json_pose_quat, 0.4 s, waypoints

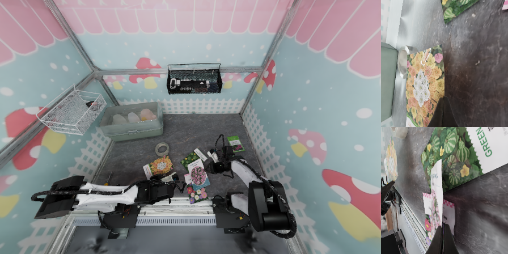R 186 -175 60, 6 74 -67, 16 -67 -73, 1. L 155 88 60, 74 -9 -67, -65 -36 -67, 0. Camera -53 -77 797, 62 0 -78, -1 -100 0
{"right": {"position": [0.186, -0.175, 0.060], "rotation": [0.404, -0.911, -0.060, -0.061], "gripper": 0.001}, "left": {"position": [0.155, 0.088, 0.060], "rotation": [0.196, -0.744, 0.529, -0.357], "gripper": 0.000}}

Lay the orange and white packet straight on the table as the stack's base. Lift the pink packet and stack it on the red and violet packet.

{"right": {"position": [0.195, -0.183, 0.083], "rotation": [0.483, -0.873, -0.044, -0.046], "gripper": 0.000}, "left": {"position": [0.166, 0.073, 0.085], "rotation": [0.247, -0.810, 0.419, -0.329]}}
